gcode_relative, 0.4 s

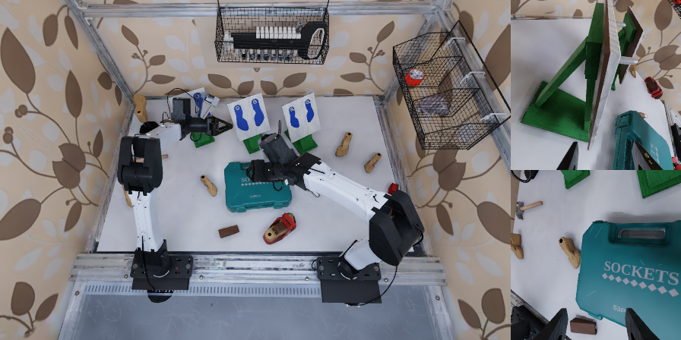R 277 -3 169, 32 54 -78, 22 -84 -49, 51. L 499 105 132, 21 -93 -31, -66 -37 66, 46. Camera -122 -27 947, 47 3 -88, 1 -100 -2

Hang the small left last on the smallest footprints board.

T1 G91 G1 X-6.9 Y48.6 Z-22.7 A-6.2 B-4.2 C6.9 S51.7
T2 G91 G1 X-0.2 Y0.3 Z-0.1 A0.0 B0.0 C0.0 S46.0
